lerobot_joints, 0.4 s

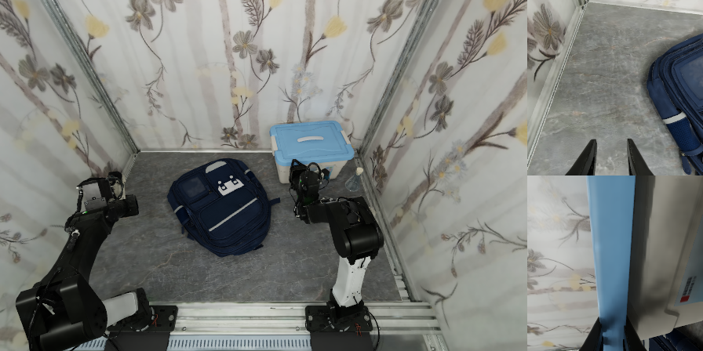R joints 14 108 50 54 6 90, 509 -193 172, 99 14 -9, -9 -2 -100, 18. L joints 19 69 48 -25 6 5, 327 401 162, 69 13 -72, 19 -98 1, 30. Camera -134 -64 880, 63 -1 -77, 0 -100 1
{"right_j1.pos": 14.2, "right_j2.pos": 108.2, "right_j3.pos": 49.6, "right_j4.pos": 53.7, "right_j5.pos": 6.5, "right_j6.pos": 90.0, "right_grip.pos": 18, "left_j1.pos": 19.2, "left_j2.pos": 68.7, "left_j3.pos": 47.8, "left_j4.pos": -25.0, "left_j5.pos": 6.2, "left_j6.pos": 5.3, "left_grip.pos": 31}

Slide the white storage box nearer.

{"right_j1.pos": 4.1, "right_j2.pos": 95.1, "right_j3.pos": 34.5, "right_j4.pos": 53.9, "right_j5.pos": -23.0, "right_j6.pos": 87.1, "right_grip.pos": 12, "left_j1.pos": 19.2, "left_j2.pos": 68.7, "left_j3.pos": 47.8, "left_j4.pos": -25.0, "left_j5.pos": 6.2, "left_j6.pos": 5.3, "left_grip.pos": 31}
